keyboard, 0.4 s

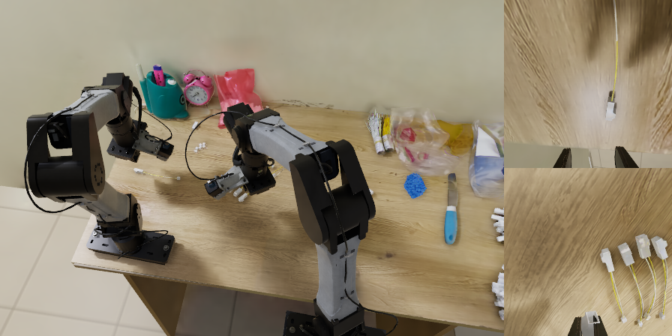R 3 795 521, -3 100 9, -42 -9 90, 10. L -302 801 632, -2 98 19, -26 18 -95, 34. Camera 874, 0 81 59, 100 0 0

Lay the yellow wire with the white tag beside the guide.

R> d1 f13 k1 l1 x10 L> f1 w1
